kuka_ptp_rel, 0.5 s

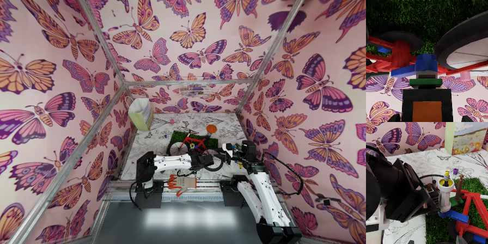R joints 0 35 34 -39 -68 -37, 154 -151 246, 30 92 -25, 95 -31 1, 34. L joints -77 101 77 -57 -45 105, 193 -7 150, 71 4 -71, -5 100 1, 51. Camera -116 49 883, 64 1 -77, 0 -100 -2

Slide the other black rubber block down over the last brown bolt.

R: PTP_REL {A1 0.00, A2 -0.22, A3 0.00, A4 0.00, A5 0.00, A6 0.00}
L: PTP_REL {A1 -1.20, A2 -1.31, A3 9.63, A4 -12.22, A5 8.87, A6 -7.37}
L: GRIP(51.6)
